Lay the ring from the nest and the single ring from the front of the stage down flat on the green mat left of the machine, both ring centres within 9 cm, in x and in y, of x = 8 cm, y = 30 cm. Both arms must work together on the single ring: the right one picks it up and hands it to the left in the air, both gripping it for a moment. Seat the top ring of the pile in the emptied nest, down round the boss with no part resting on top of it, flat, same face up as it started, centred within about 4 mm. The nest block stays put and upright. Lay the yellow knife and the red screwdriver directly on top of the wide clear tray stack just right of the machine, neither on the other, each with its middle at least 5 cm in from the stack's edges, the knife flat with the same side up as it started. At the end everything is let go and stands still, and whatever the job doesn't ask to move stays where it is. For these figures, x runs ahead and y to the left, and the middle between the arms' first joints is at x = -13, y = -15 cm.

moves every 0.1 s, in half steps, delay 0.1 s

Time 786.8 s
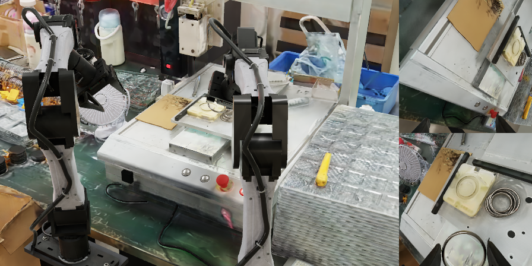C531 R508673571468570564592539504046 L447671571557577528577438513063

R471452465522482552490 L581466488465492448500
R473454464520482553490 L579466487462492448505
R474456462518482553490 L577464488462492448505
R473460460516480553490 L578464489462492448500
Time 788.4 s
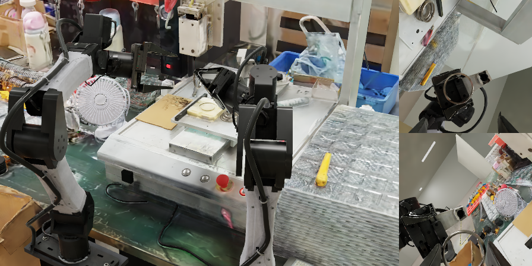C531 R496652566426489566533580550046 L484650565597521516511413549068

R498514492495494512490 L523528497476498497500
R498518492494496510490 L520530499477498498500
R499520494492496506490 L514532502479496502500
R502520495493498504490 L509532504481496503500
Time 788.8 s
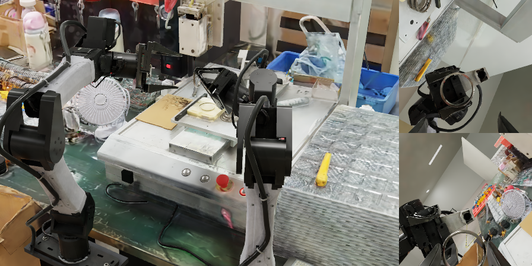C531 R496651566425485564528581552046 L487649564597518514508415552068

R502518495494498501490 L507532505484496504500
R502518495 L506532504487498505500
R502518495 L506532504488498504500
R502514495 L506532504488498504500
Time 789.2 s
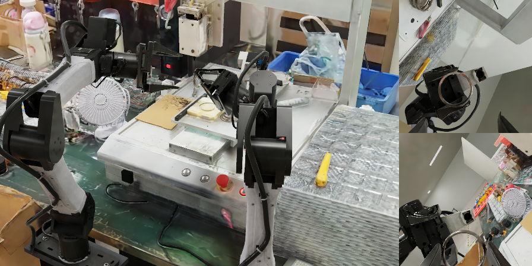C531 R496652566425485564527582551046 L487650564597518514508416554068

R500508496 L505526504490498503500
L503516505492498502500
L503510505
L502508504
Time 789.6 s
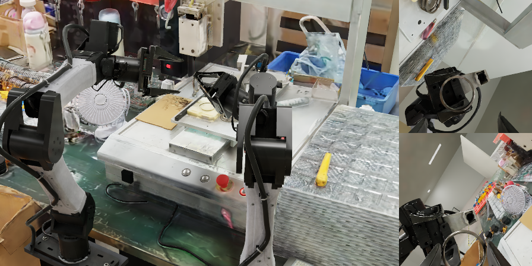C531 R496654565424486564527582550046 L488652564597520515508418557068

L502506504
hold
hold
hold
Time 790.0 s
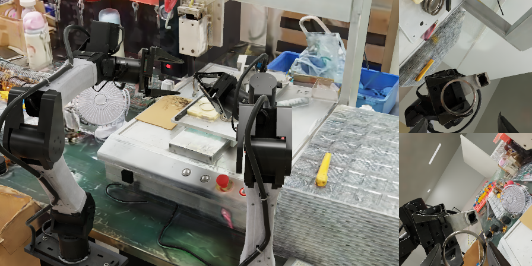C531 R496654565424486564527582550046 L488653565597521514509419558068

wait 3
L515506499
L526512498
L529518499
L515516503496496502500
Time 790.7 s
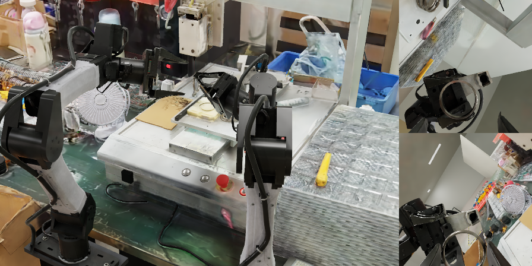C531 R496654565424486564527582550046 L491654564597519513509418556068

L513512507496496502496
L513508507
L516508505
L515508503
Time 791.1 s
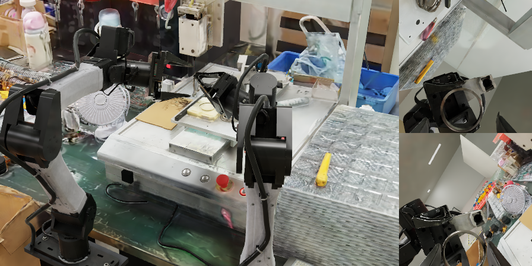C531 R496654565424486564527582550046 L494655564597520513509418557065

L514506506
L514506506
L510506506
L505506504
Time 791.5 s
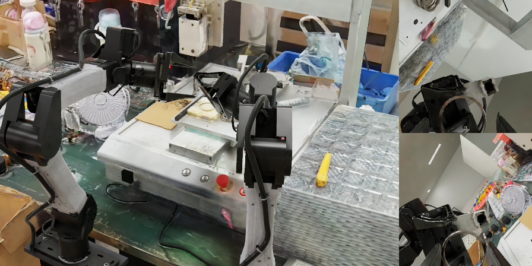C531 R496654565424486564527582550046 L497656565597520513509418557065

L500504504498496501467
L500504504498498501467
L501502502498498501485
L499500503500498500486
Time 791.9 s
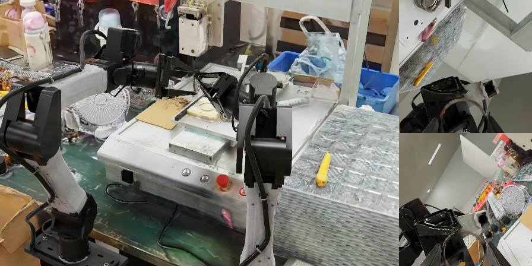C531 R496654565424486564527582550046 L497657565597520513509419558046

L499500503500498500486
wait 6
R501498497500500500515
R501498497500500500515
R503498496500500500511
R504502495
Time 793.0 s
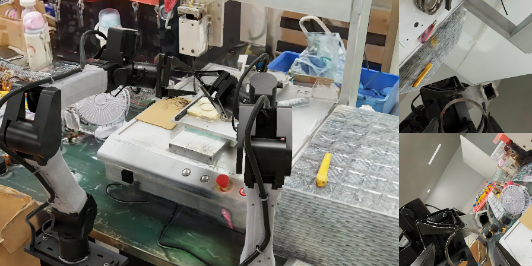C531 R496653565424486564527582550059 L497657566597521515508419558046

R523508484 L470496495502502504490
R541514470497502499500 L440492493503502505490
R540510468 L439480491510504502490
R536512475495500489500 L441466494527512509490
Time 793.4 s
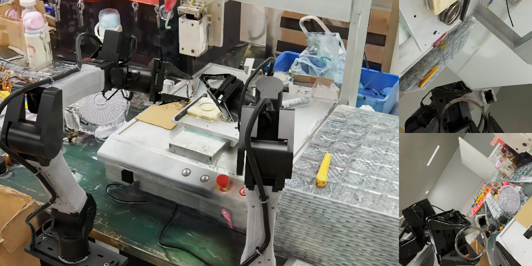C531 R501655562426487566529582549059 L491662566595527516510425565046

R535518480488500481500 L439472495534520518490
R538522487490504471500 L436482510545522526490
R534510492500504464500 L437494521554526531490
R531496500508502458495 L435498527558528535490
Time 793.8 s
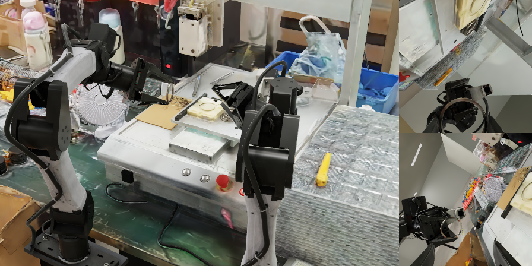C531 R509664559428506569537587531059 L478664564590542510526429566046

R532484506512502453495 L433504532562526538490
R536482509514502452495 L429512536559526541490
R538482512514504452500 L427518533552524545490
R542486517513506451500 L423522535549522547490
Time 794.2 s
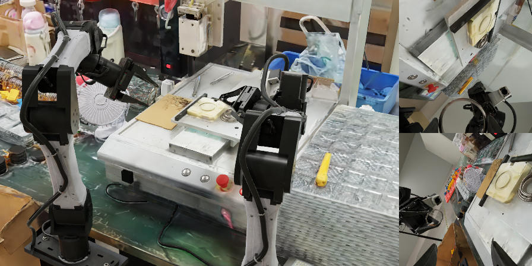C531 R513667558431523569551583524054 L469667567582556510544426551046

R546492519511508452500 L422524531545520549490
R548498523507508452500 L419526530539520550490
R550508524501508454500 L418526529534518550490
R550514528499508454495 L416528529533518551490
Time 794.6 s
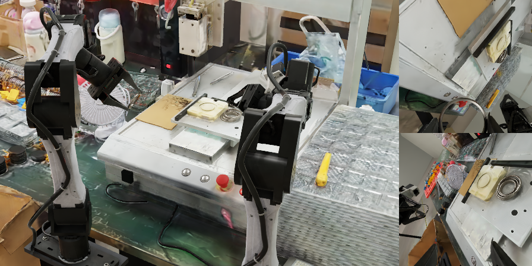C531 R519667557441540570570569519053 L455674572566574515567433532046

R553522529495510455495 L417526527531518552490
R553524529493510456495 L415526528528516551490
R554524526492510457500 L414526530528516551490
R554526526492510457500 L411528528526516552490
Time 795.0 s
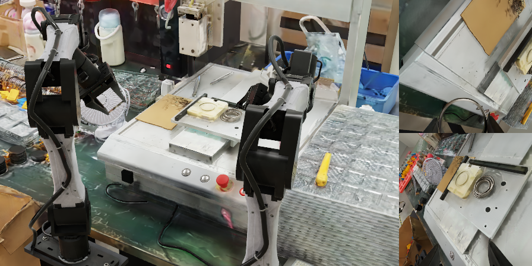C531 R526671558454556569583554512047 L443679576547585522584449519046

R554526526490510458500 L413534522525516553490
R553528525487512457500 L412540513522514552490
R553526525485512458500 L412536507522512552490
R550526524486512460495 L412534500521508550490
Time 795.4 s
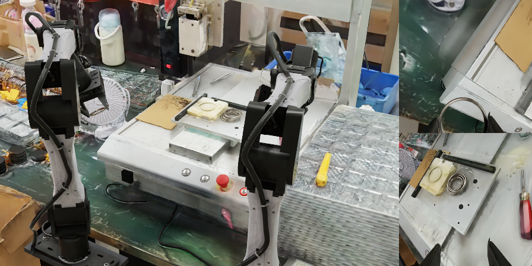C531 R534675558471569566593537503047 L430686581526591531595469509046

R549528525486510460494 L413536497520506548490
R546530524484510461495 L418544486517502543490
R548530523484510459500 L422546479514500540490
R547528521484510459500 L431550466512494532490
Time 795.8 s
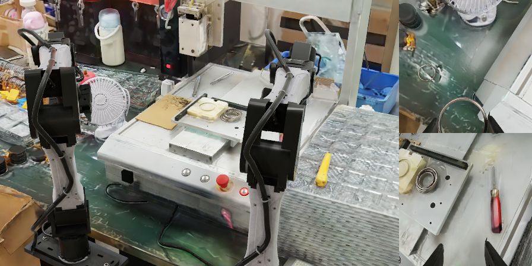C531 R541679559488579561598518495040 L418694581507591542599490507046

R547528521484510459500 L439550459511490526490
R547532525484510461500 L450552451508486516490
R548538532484510461500 L458552449508484512490
R539546541487510471500 L466556452508484507490
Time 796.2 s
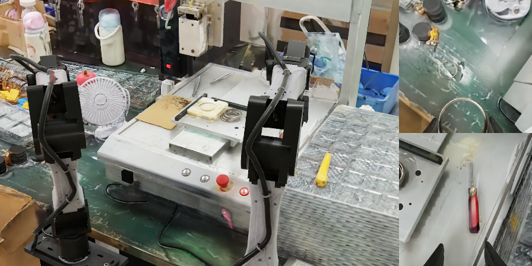C531 R547683560506584554600499490040 L410704575495588547599498514046

R528550551491506478500 L470558455507484505490
R517534543495504487500 L476564463504488503490
R508516529498502492500 L481564472503490501490
R503500523 L488546481
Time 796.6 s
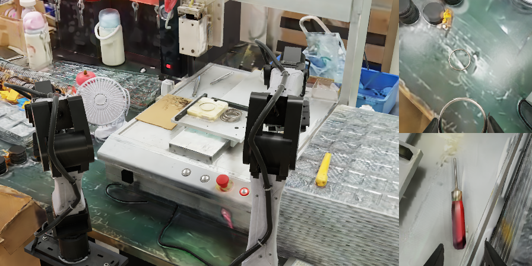C531 R551690563514586549599491488040 L407714569490586550598500521046

R500496522 L493538490
R498498523 L495530498
R498498521 L495534496
R497504517 L496534493
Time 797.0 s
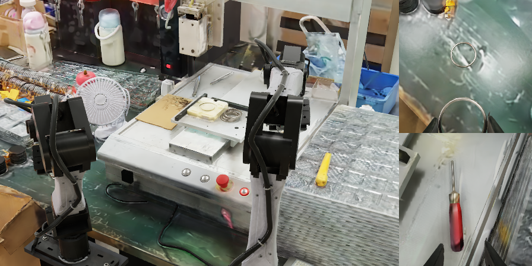C531 R551689565516585550599489488040 L406722568488585551597500523046

R498508510 L497528495
R499506507 L495522496
R500500504 L495520496
L495520496
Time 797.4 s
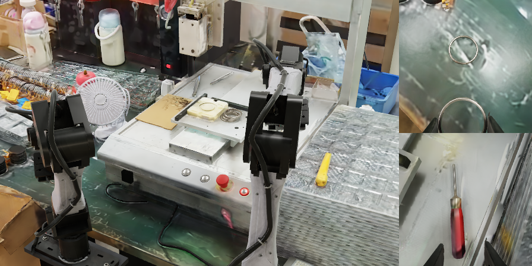C531 R551690566516585550599489488040 L406726567488585551597500523046

L495520496
L496516497
L496510497
L496506497
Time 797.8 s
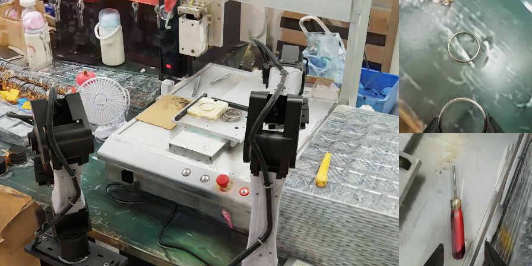C531 R551690567516585550599489488040 L406729567488586550597500523046

L496502497
L496502497
L496502497
L496502497
L497500499
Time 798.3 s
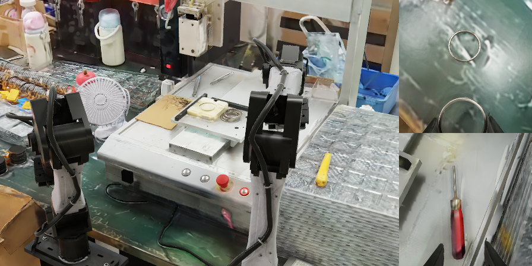C531 R551690567516585550599489488040 L405729567488586550597500523046

hold
hold
hold
hold
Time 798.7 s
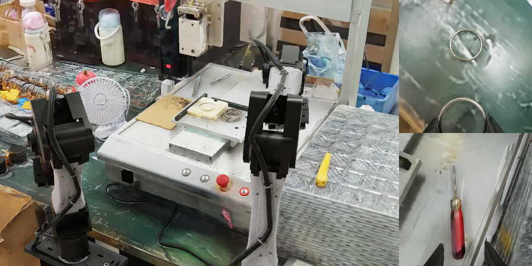C531 R551690567516585550599489488040 L405729567488586550597500523046

R496520509500498500500 L501518502
R494540519500494500500 L501536502
R493560513496494502500 L504544495
R492578497490496503500 L507542492
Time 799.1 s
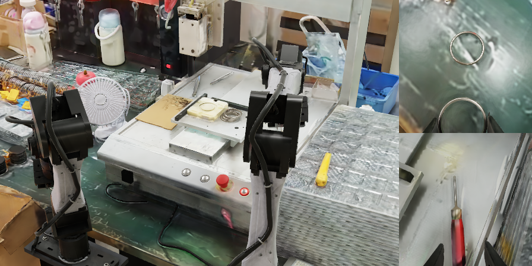C531 R551691571516582554599488488040 L405733567488585550597501523046

R492576484488496504500 L504526495
R493566481488496504500 L503518496
R492550480490496503477 L504510498500500500514
R493540481492496502477 L504506498500500500512
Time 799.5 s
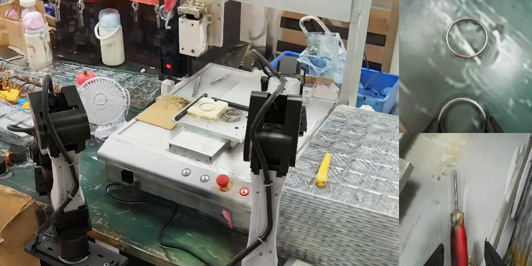C531 R551698571516583553599488488028 L405736567488586550597501523049

R493536481492496502480 L505504497499500498515
R492534480490496503489 L505502497499500498506
R493528477490496503491 L505500497
R493522477490496503491 L504498498
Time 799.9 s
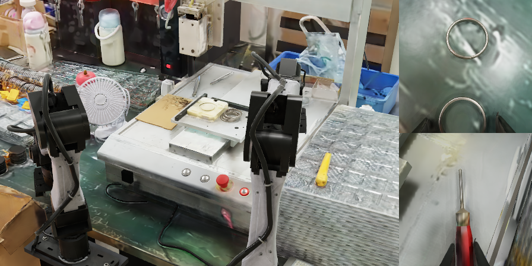C531 R551698571516583554599488488017 L405736567488585550597501523063

R492500480490496503491 L504474498
R493476481490496503490 L504450498
R494434488494496501490 L499414507
R496398502 L493382526511500503500
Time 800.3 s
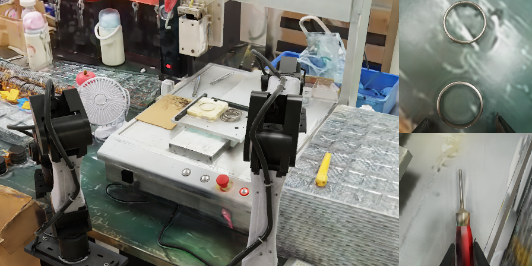C531 R551696569515586549599489489017 L406735563490589545597500523063

R499418507 L489400535516500505500
R499458507 L491436531514500506500
R496500497 L497472517508500503500
R495510496 L497478513
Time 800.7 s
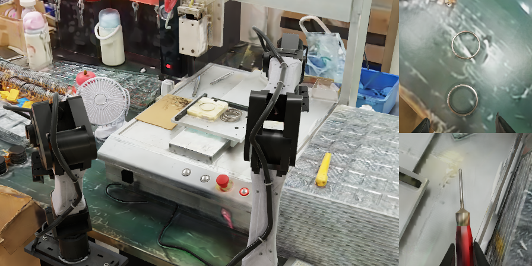C531 R551684570516584551599488489017 L405724565489587548597500523063

R495506496 L496478513
R495502496 L497478513
R496502497 L497478513
L496484509
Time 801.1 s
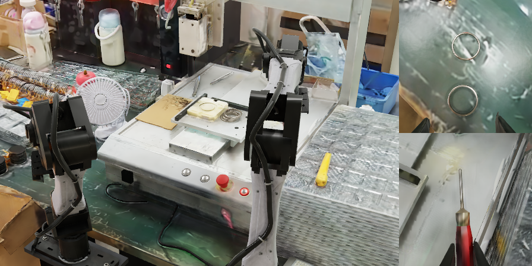C531 R551685570516585550599488489017 L405723566488586549597500523063

L498492505
hold
hold
hold
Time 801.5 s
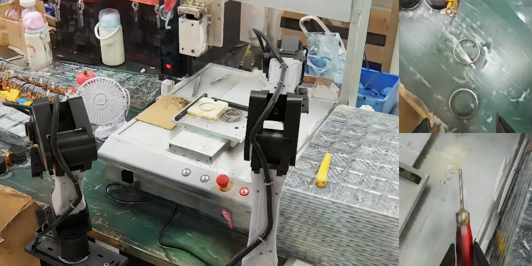C531 R551685570515585550599488490017 L405722567488586550597501523063

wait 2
R524500494500510500490 L508474512497504499500
R546498490500518500490 L515448524495510498500
R562498486500524500490 L517430538496514502500
R579496484501530502490 L517432543496514502500
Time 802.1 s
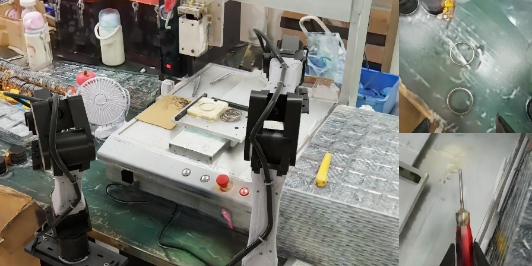C531 R553685569516585550599489488017 L407714570491587549598500519063

R587498485500534500490 L519436537494516501500
R584498484500534500490 L516438537494514501500
R584500484500534500490 L524438537494516501500
R586498483502536499490 L530440536494520501500
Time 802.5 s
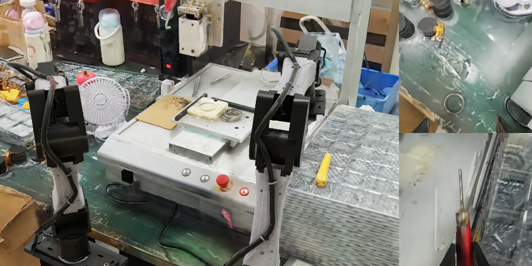C531 R564684567521586547596490475017 L410701576495588546599499512063

R586498483501536497490 L532444535494520501500
R585498481501536497490 L543448532496522502500
R587498480499536498490 L555454528496526502500
R586498479499534498490 L559460524496526502500
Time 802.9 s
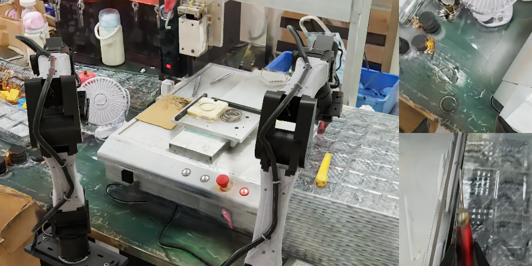C531 R575684565528586543592490462017 L418690581500589545600499501063

R582506480501534497490 L563468522496524502500
R576514481501532497490 L569476516498524501500
R555526485501524497490 L577486510498524501500
R540532491501518497490 L580492506498522501500
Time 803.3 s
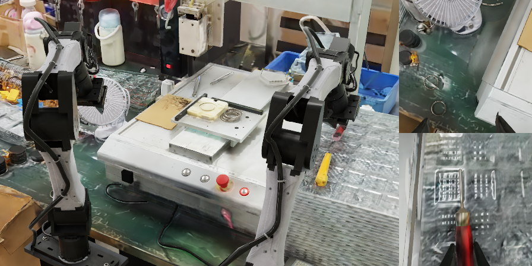C531 R584685563532586540587490452017 L429684583507589545599499487063

R525540487499514498490 L577498506498518501500
R518544482496512500490 L576500504498516501500
R515532481496510500490 L575500502499516503500
R512532476494510501490 L573500503499516503500
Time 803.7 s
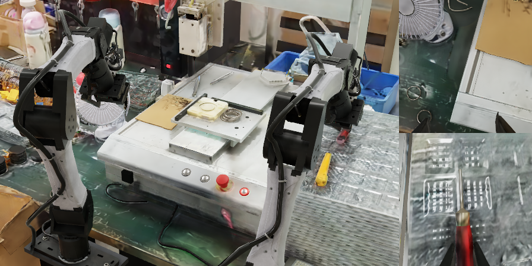C531 R586688565535584542585490449017 L444682584514589544596498473063

R512530476492510502526 L574500505499516503500
R511530474492510502526 L574500505501516502500
R512526476492510502516 L573502506501516502500
R513518478494510501500 L575500506502516504500
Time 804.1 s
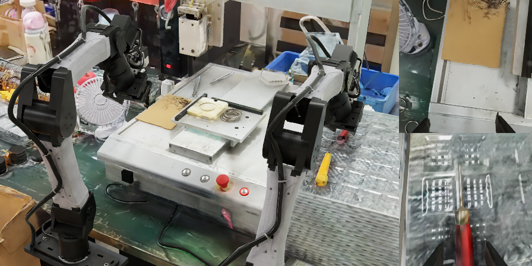C531 R586690564535584541585490449041 L460680583521588543592497460063

R514510479496510500500 L579498509502518504500
R513508482496508500500 L577498510504518503500
R515488481496508500500 L577498510504516503500
R516468483497508499500 L580498511504518503500
